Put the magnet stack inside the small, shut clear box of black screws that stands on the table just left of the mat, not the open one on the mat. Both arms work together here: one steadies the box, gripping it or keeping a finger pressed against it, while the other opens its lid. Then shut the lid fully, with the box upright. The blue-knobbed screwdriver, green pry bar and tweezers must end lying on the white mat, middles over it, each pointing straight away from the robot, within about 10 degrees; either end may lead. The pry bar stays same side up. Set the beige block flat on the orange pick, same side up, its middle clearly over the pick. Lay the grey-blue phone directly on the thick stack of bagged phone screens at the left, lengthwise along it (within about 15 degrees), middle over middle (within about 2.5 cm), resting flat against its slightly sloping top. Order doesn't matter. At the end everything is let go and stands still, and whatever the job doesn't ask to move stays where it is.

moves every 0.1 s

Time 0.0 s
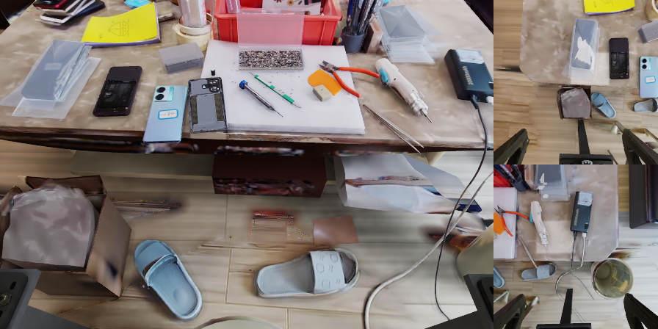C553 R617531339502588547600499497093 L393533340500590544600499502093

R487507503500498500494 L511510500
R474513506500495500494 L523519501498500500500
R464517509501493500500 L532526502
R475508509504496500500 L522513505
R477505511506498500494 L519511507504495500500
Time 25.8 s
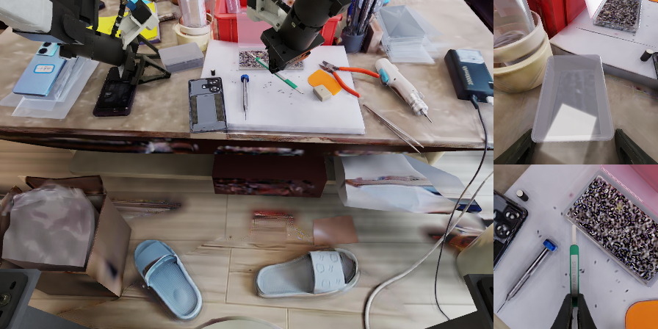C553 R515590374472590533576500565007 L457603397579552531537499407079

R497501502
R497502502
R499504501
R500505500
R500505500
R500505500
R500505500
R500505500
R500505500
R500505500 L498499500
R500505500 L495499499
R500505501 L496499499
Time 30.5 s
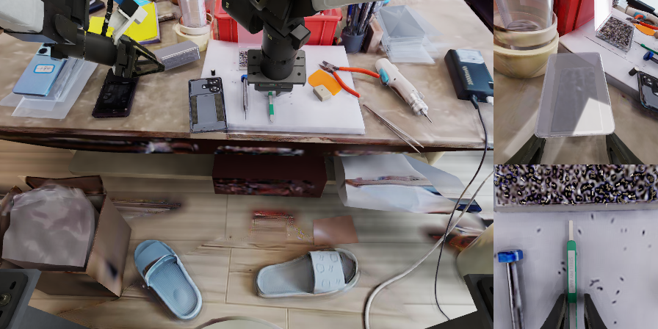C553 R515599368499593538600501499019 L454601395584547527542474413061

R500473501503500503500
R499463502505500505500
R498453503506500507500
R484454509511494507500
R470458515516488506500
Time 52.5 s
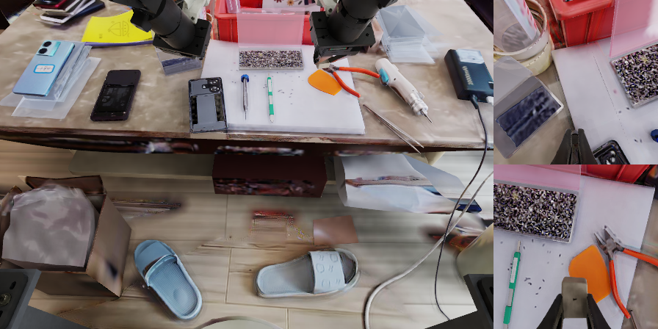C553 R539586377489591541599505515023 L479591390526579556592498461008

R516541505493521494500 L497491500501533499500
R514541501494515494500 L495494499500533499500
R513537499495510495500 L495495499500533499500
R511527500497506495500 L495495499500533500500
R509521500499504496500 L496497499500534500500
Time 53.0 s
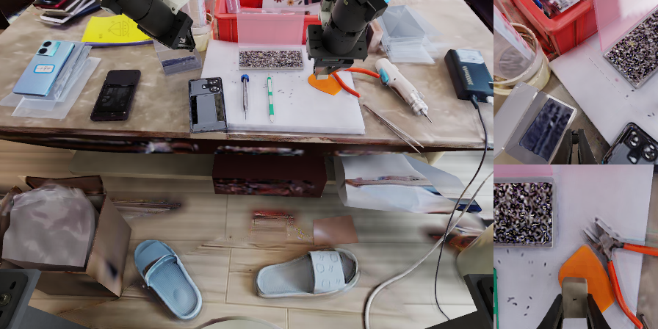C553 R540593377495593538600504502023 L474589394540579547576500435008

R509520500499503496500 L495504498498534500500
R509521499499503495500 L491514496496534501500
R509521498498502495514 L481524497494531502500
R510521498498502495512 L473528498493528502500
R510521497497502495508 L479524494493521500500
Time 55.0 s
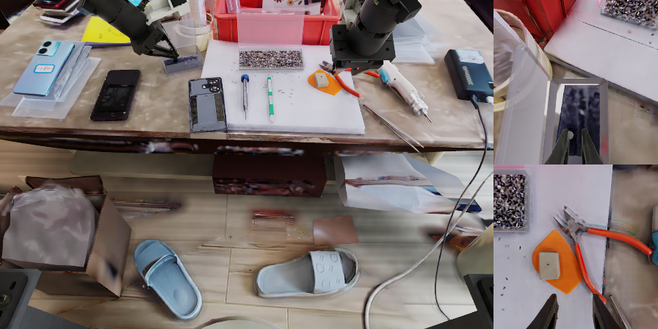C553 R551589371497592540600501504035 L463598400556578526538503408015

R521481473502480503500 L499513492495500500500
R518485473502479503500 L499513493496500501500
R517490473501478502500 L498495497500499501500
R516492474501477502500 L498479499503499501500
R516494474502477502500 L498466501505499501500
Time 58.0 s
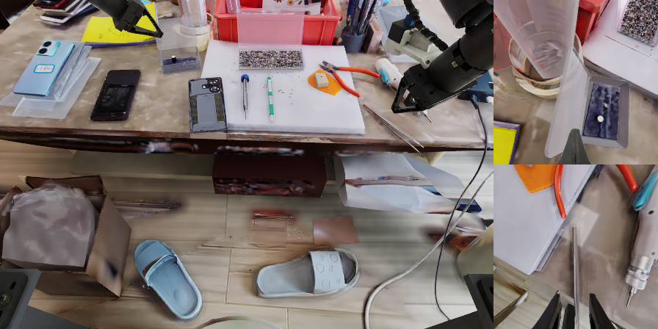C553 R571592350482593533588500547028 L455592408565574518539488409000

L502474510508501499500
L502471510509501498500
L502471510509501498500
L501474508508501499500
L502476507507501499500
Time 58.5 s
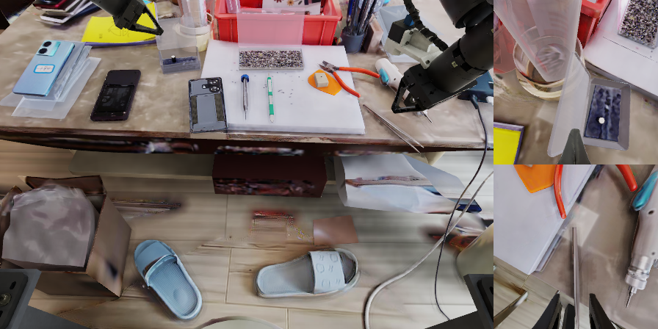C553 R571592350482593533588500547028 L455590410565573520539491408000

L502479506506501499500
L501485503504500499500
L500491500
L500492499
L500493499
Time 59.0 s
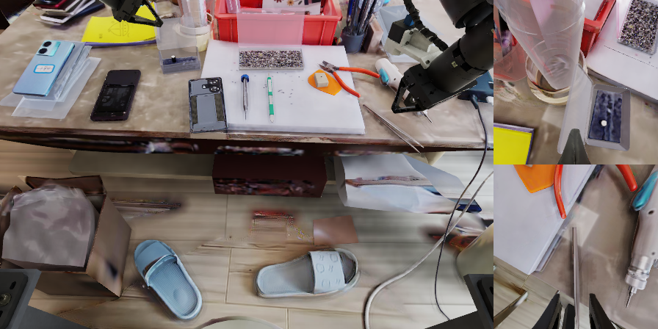C553 R571592350482593533588500547028 L455586411566572523538494408000

L500496499
hold
L500503499
L500503499
hold
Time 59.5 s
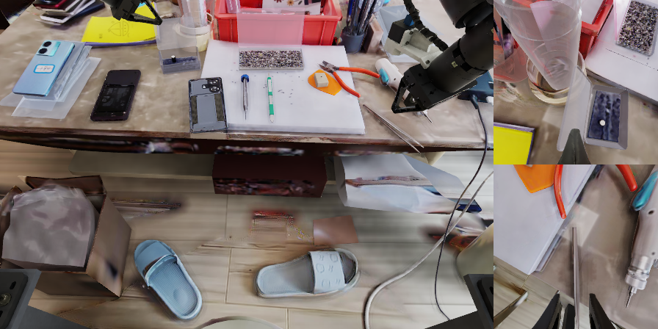C553 R571592350482593533588500547028 L455585411566572523538495408000

hold
hold
R498515503 L500491501502500500500
R496529506 L500481501504500499500
R496535505 L500475501505500499500
R497531505 L500472501506500499500
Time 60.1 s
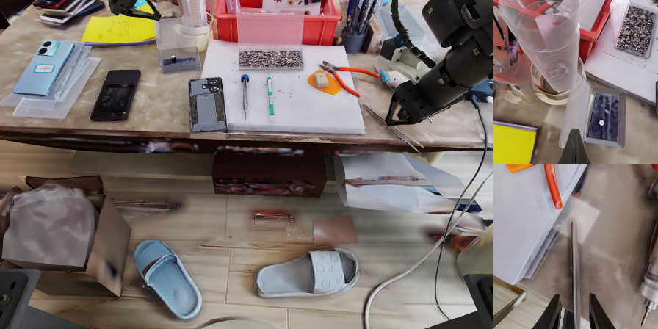C553 R572601349483594530588501547028 L455581411566571525538497408000

R496517507 L500477501505500499500
R496508509504501501500 L500485500503500500500
R496503507503501501500 L500495506506502502500
R498504503 L499502511510504504500
R498503501 L498504517515505505500
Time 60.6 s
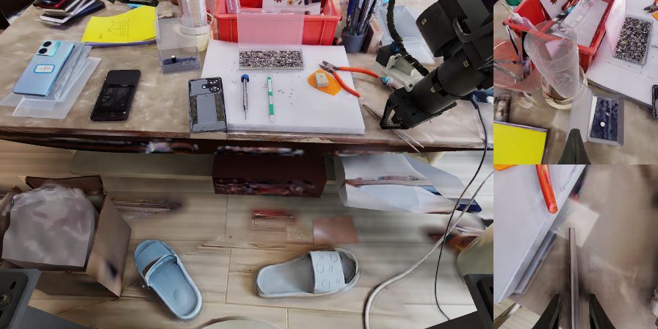C553 R571604351482593533588500547028 L456575412567568529536504407000

R499504500 L497505522518506507500
R499504499 L497508523519506508500
R499504499 L496509524519506509500
R499503498499500499472 L496511519514504508500
R500503498498500499472 L496514514508502506500
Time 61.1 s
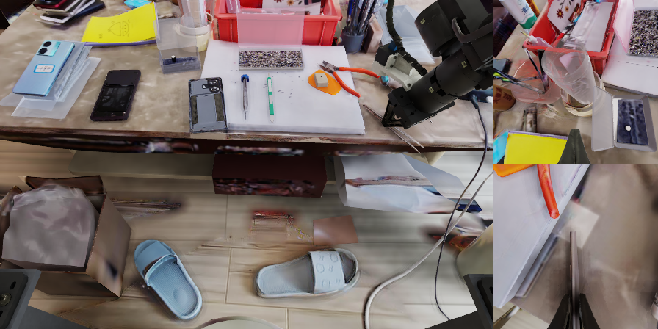C553 R570604352482592534588500547009 L456573417566565538528525407000

R501503497498500499490 L496522510502500505500
R502503497498500499495 L496529508499499504500
R502503497498500499495 L496537507497499504500
R502502497498500499495 L497545507495499505500
R502502497 L497552505493499505500
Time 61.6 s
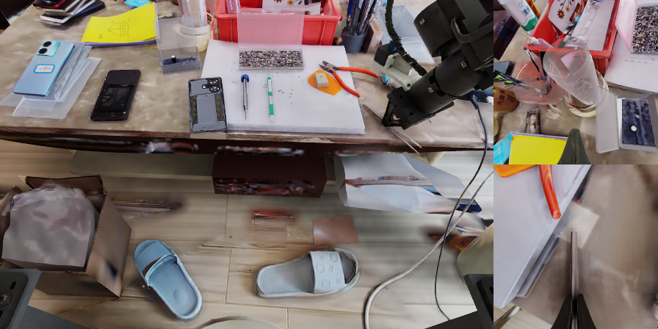C553 R570604352482592534588500547007 L456575418566565538527526407000

R502502497 L497554504492499505500
R502502497 L496543504494499504500
R502502497 L496531504496499504500
R501487501503500501495 L496524504498499504500
R500476504507500502495 L497523504498499504500
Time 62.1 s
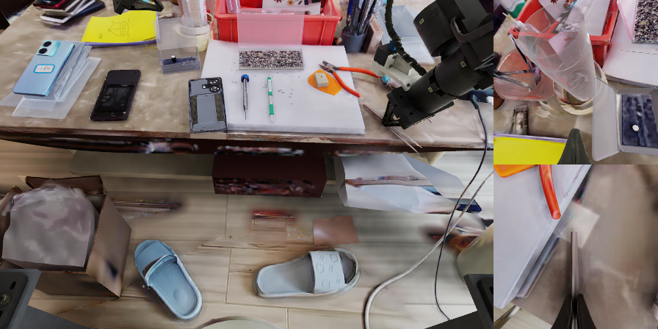C553 R570604352482592534588500547007 L456581418566567535527523406000

R499467506509500503495 L497523504498499504500
R497461508512500504495 L496523504498499503500
R496462511512500505495 L497521503498499503500
R495463512513500505495 L498516502498499502500
R495466511512500505495 L499507501
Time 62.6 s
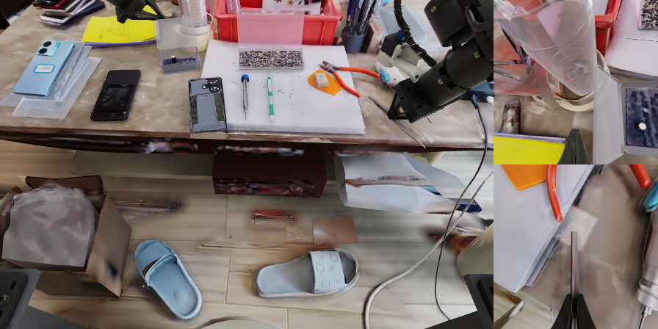C553 R571598352482591537588499547007 L455588419563570534527521406000

R495466511512500505495
R495466512513500506495 L500495501
R495467511512500506495 L501495501
R495468511512500506495 L501496501
R494468511512499505495 L500497500
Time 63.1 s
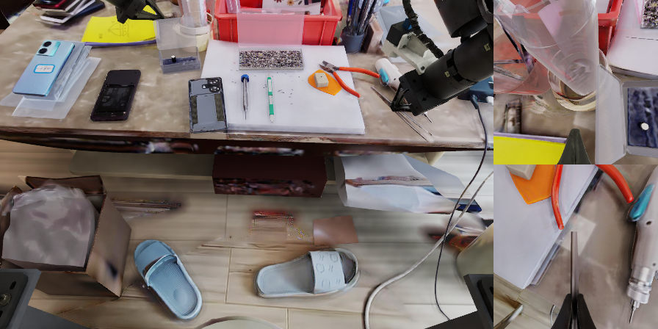C553 R570594352480589541588498547007 L455588419563570534527522406000

R494468510512499505495
R495471510511499505495
R495473510510500505495
R495476509509500505495
R495477509509500504495
R495477509509500504495
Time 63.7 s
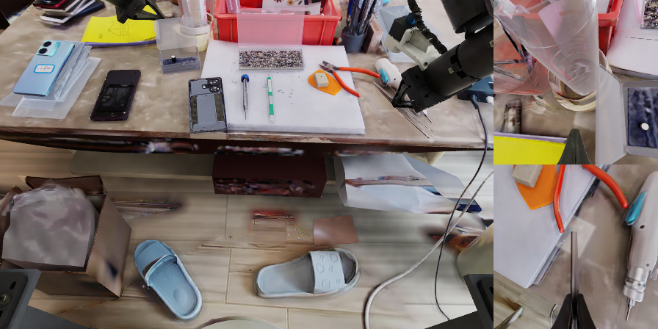C553 R570592353480588543589498546007 L455587419563570534527522406000

R495477509509500504495
R495479509508499504495
R496485508507499503495
R497492506504499502495
R498496504
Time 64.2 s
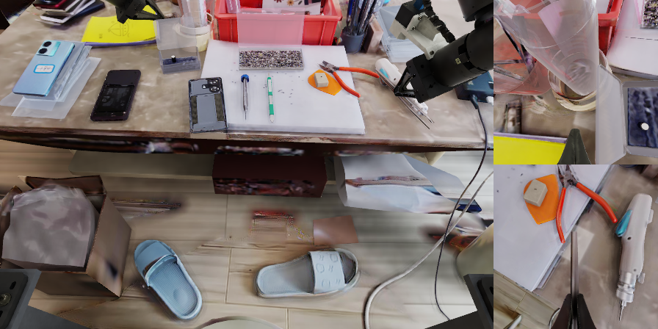C553 R570587355478584549589497546007 L455588419563570534527522406000

R499498502
R499499502
hold
L501498500
L501497500
L501497500
R485499504498504500495 L502497495498501498500
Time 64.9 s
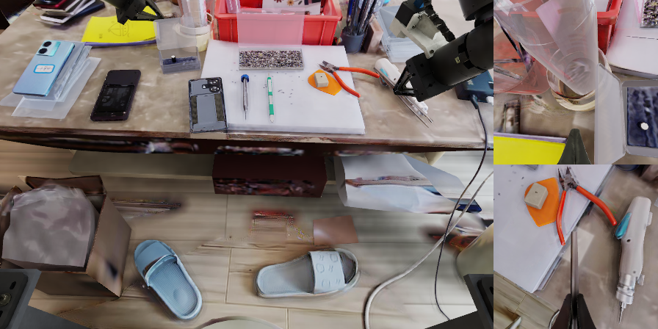C553 R569586355477584550589497546007 L455588419563570534527522406000

R471499508496509500495 L504497490496503497500
R460500512494514499495 L506496485494504495500
R471505508494514498495 L506496485494503496500
R478509506492518497495 L506496483492504495500
R480510506491520496495 L507494481491504494500
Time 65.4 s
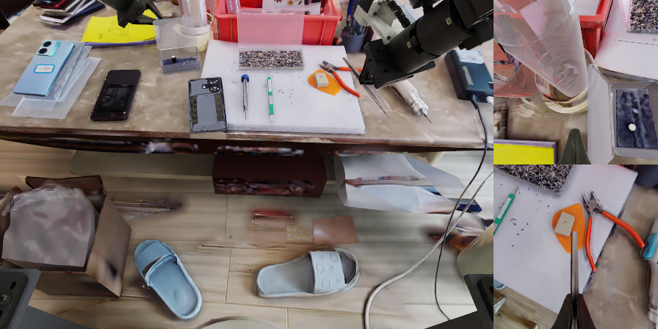C553 R553584360479585549592500539007 L456589416567569528525515404000

R473509510490522496495 L508491480491505493500
R479509505491517496495 L507491483493504494500
R481511503491518495495 L507491483492504494500
R482512503490519494495 L507491482492504494500
R474511507490521495495 L508491480490504493500
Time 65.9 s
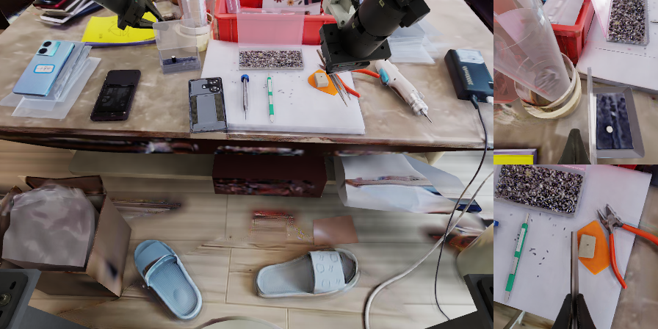C553 R538583365486588546598504522007 L458588411572566519521505402000

R481512502491517495495 L507491484492504494500
R484519499490517494495 L507494481490504494500
R486524500489518493495 L507496480489503493500
R484526502491517493495 L506499480488503494500
R493539497492513493495 L506505477485503493500
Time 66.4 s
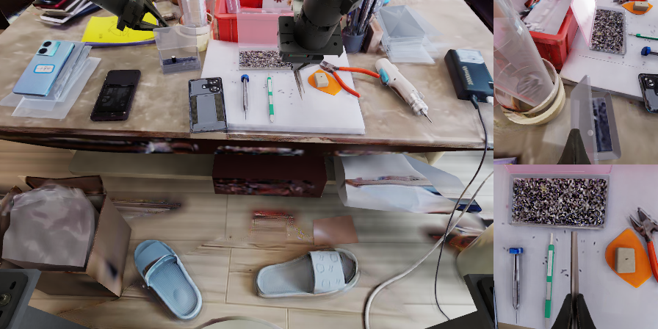C553 R525586370492591541600507506007 L460587406577563511518495402000

R505549491493509492495 L506509473482503493500
R512544493495507493495 L506516472480503493500
R513539495497505493495 L506522471478503493500
R511529498498504494495 L505531473478503494500
R509522499499503494495 L504539476478502495500
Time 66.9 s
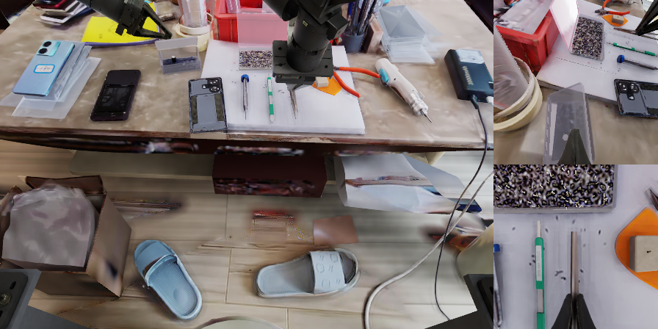C553 R525595368495593537600505501007 L462588399582557500514479403000

R509519499499503494495 L502538483482501498500
R510519498499503494495 L501531488488501499500
R511519497499503494514 L501523493492500500500
R511519497498503493514 L501519496494500500500
R511519497498503493511 L501518496495500500500
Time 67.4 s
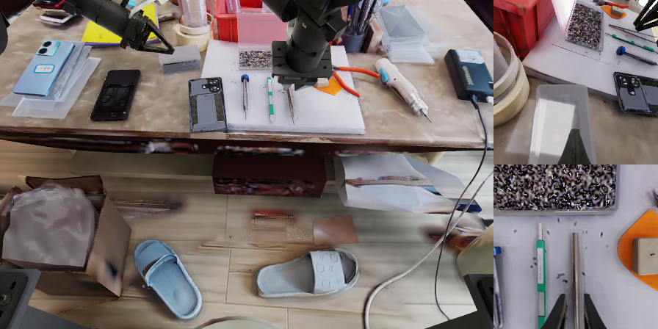C553 R524596368494592538600506501018 L462595397582557495514472405000

R511517497498503493500 L500518496494500500500
R510516496498502494500 L500518495494500500500
R508511496498501496500 L500518494493500500500
R504491498501500499500 L500517494494500500500
R500473500504500503500 L500517495494500500500
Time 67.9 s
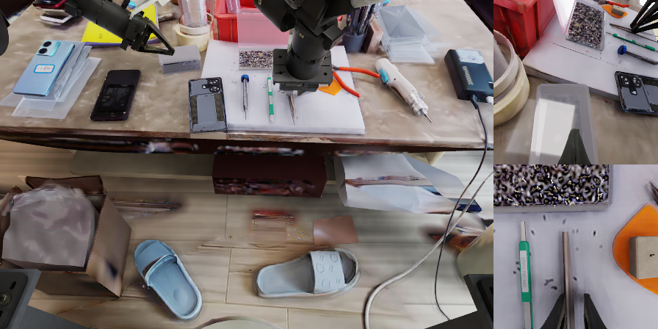C553 R526599368499593538600502499019 L462595397582557495514472405000

R500471500504500503500 L500515495494500500500
R499465501505500505500 L500497498498500500500
R497459502506500506500 L499483500502500501500
R497459502506500506500 L498478501504500501500
R497461501506499506500 L498464503508500501500
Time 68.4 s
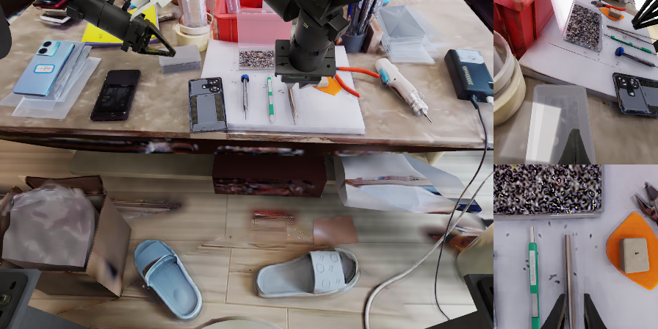C553 R526594369498591540600503499019 L463596397584554494513470406000

R497464501506499506500 L499451504511500500500
R497469501505499505500 L499450504511500500500
R502466495504499504500 L499452504511500500500
R506465491504499504500 L499459504510500500500
R509463488503499504500 L499467503508500501500
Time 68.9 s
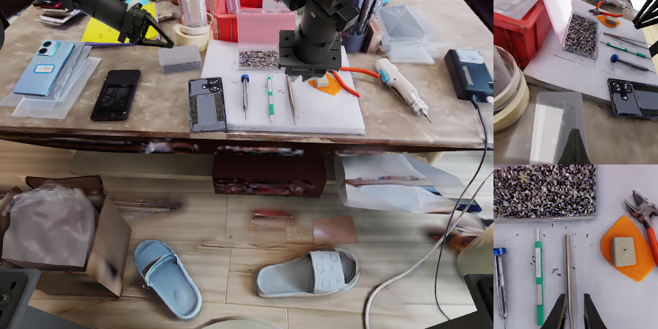C553 R527590368496591542600505499019 L463591397584554495512472405000

R506465491503499504500 L499471503507500501500
R504468493503499504500 L499471503507500501500
R505474493503499503500 L499472504507500500500
R506476492502499502500 L499475504507500500500
R505475492502499503500 L500484503505500500500
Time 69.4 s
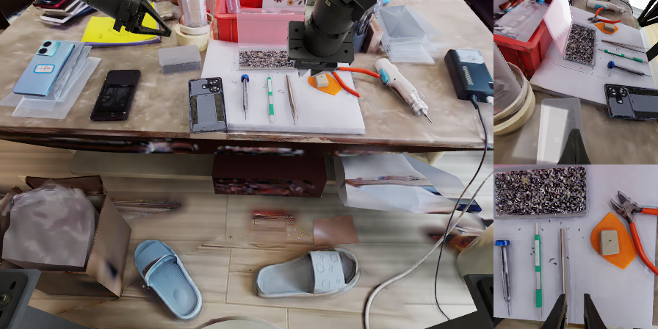C553 R530585365496590542600505499019 L463584397584555498513477404000

R504473494503499503500 L500497501
R505473493503499503500 L500506500
R505474493503499503500 L499509500
R504476494502499503500 L500508500
R502479496502499503500 L500508500
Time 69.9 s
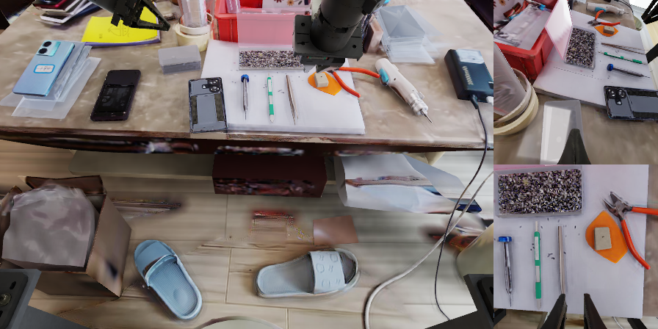C553 R532581363496590543600506499019 L463581398583555500513480403000

R500481498502499503500 L500508500
R500481498503499503500 L500508500
R500481499503499503500 L500508499
R499481499503499503500 L500507499
R499483499502499503500 L500507499
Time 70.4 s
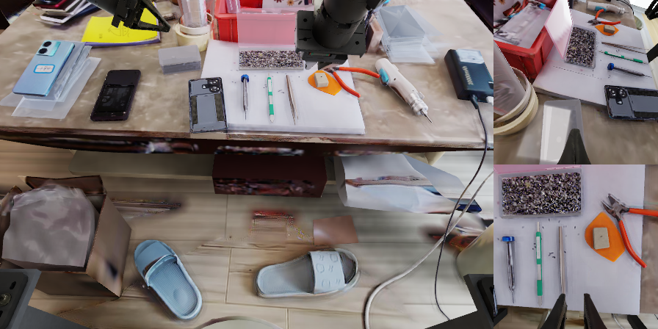C553 R532579363495590544600507499019 L463582398583555499513480403000

R499488499 L500504500
R499495499 L500504500
L500504500
R498501500 L500504500
R498501500 L501503500
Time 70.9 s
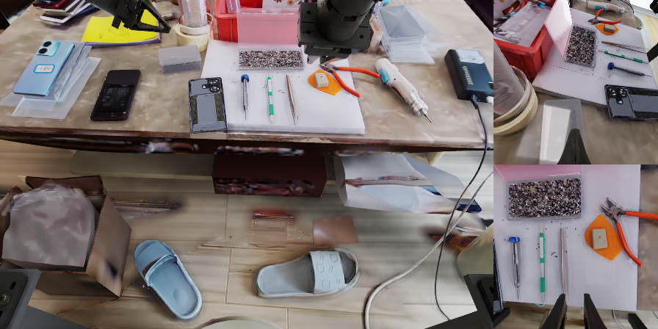C553 R532577363494589545600508499019 L463583398583555499513479403000

R498500501 L500502500
R498500501
L500498500
L501498500
L501498500
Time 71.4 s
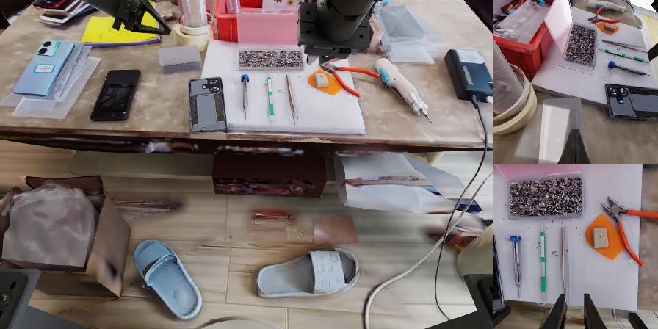C553 R532576362493589544600508499019 L463584398583555499513479403000

L500498500
L500498500
R500502500 L500498500
R500503500 L500498500
R500503500 L500498500
R500503500 L492495494501493503514
R501502500 L484492487502486507508
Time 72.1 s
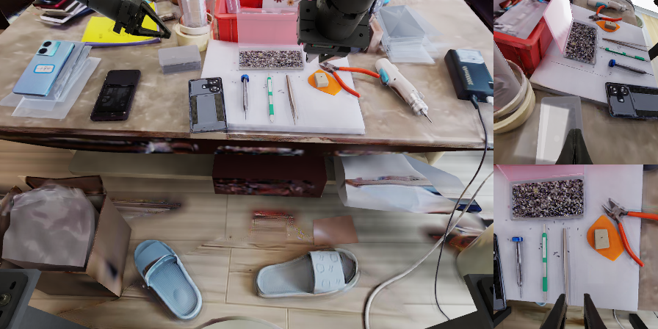C553 R532576363493589545600509499019 L462587395582557498515475404006

R500502500 L477485483503480511509
R500503500 L476465495511478512500
R500502500 L475458503514476512509
R500502500 L473467502511475512506
R500502500 L471478497506474513509
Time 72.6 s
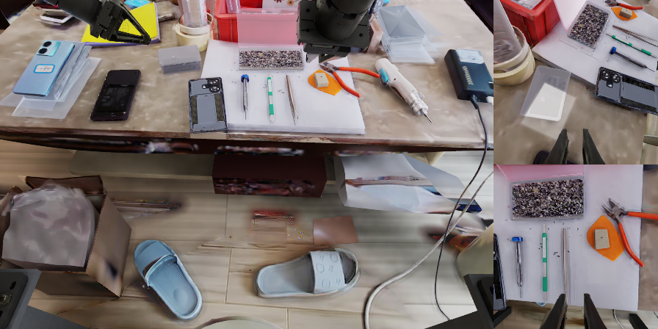C553 R532576363493589545600509499019 L454581385571568518540481410018

R500502500 L470484495503473514506
R500502500 L470483494502473514509
R500502500 L470480493502473513507
R500502500 L470479492501473513510
R501502500 L471480489500473513506
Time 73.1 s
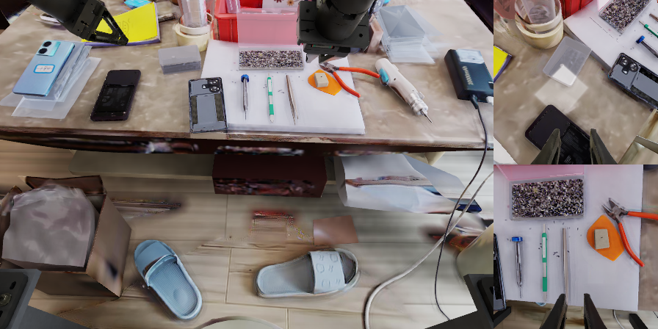C553 R532576363493589544600509499019 L444577380551579534567489426032

L478485493500480509500
L479489490498481509506
L479492490497482508506
L479493487497482508500
L483491489499486506500
